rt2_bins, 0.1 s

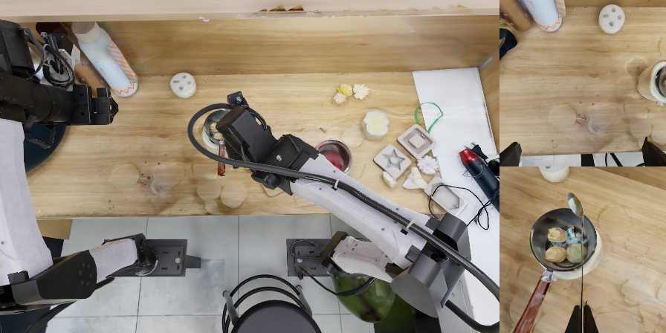R 267 -13 179, 59 25 -77, 38 -93 -1, 1. L 278 283 304, 48 -3 -88, -1 -100 3, 92. Camera -22 -38 796, 34 1 -94, 0 -100 -1

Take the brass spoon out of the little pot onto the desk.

0 128 128 128 128 129 128 253 128 128 128 128 128 128 0
